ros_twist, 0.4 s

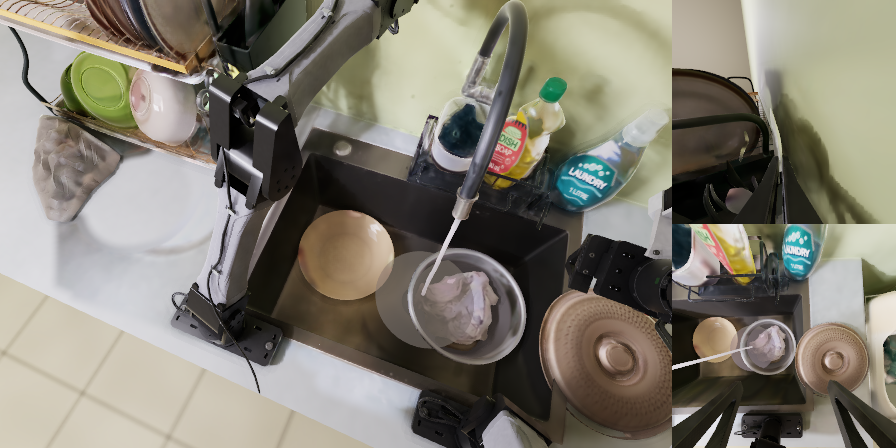R 233 -278 453, 46 0 -89, -1 -100 -1, 92. L 527 268 608, 33 95 0, 95 -33 0, 5. Camera -38 4 907, 41 16 -90, 37 -93 1

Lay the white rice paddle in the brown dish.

right_twist: {linear: {x: 0.000, y: 0.000, z: 0.000}, angular: {x: 0.00, y: 0.00, z: 0.00}}
right_gripper: {position: 0.092}
left_twist: {linear: {x: -0.001, y: 0.000, z: -0.001}, angular: {x: 0.01, y: -0.01, z: 0.00}}
left_gripper: {position: 0.003}
